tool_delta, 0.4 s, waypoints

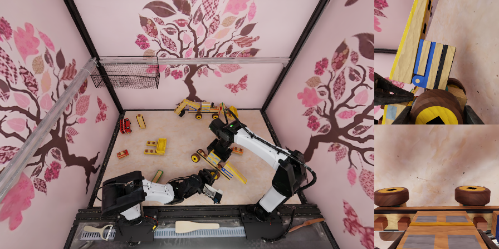R 150 734 378, -19 98 -3, 75 13 -65, 63. L 138 762 287, 80 32 51, -16 93 -33, 51. Camera 887, 0 77 63, 100 0 0

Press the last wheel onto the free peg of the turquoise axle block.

R500500500500502501486 L491522504494496502487
